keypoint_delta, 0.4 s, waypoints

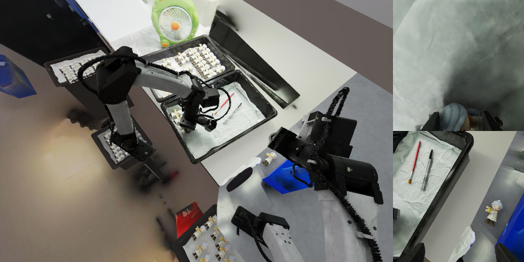R 272 495 206, 2 81 59, 86 29 -43, 70. L -31 686 360, -10 99 -10, -30 -13 -94, 41. Camera 721, 0 90 45, 100 0 0

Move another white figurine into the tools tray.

R500500500504501498496499502 L500501500502501506499499498
